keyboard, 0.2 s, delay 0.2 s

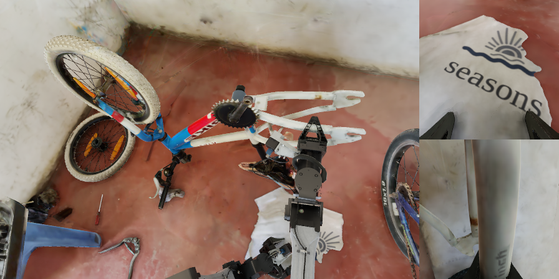R 100 696 373, 24 -17 96, 2 -98 -18, 20. L -2 1114 94, 74 56 38, 46 0 -89, 82. Camera 1128, -23 87 45, 97 25 0

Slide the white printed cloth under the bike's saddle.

R> a2 w3 k3 e1 l1 x20 L> d1 w21
